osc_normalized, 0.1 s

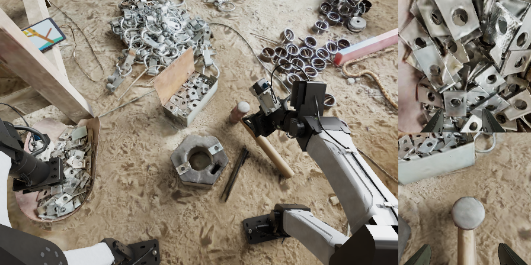R 321 -226 117, 63 31 -72, 43 -90 -1, 70. L 234 381 85, -4 11 -99, 10 -99 -12, 43. Camera 45 4 682, 40 -8 -91, -19 -98 0

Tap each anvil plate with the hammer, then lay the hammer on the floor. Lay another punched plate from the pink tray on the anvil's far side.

[0.000, 0.000, 0.000, 0.000, 0.000, 0.000, -0.52, -0.002, 0.002, -0.003, 0.000, 0.000, 0.000, 0.04]
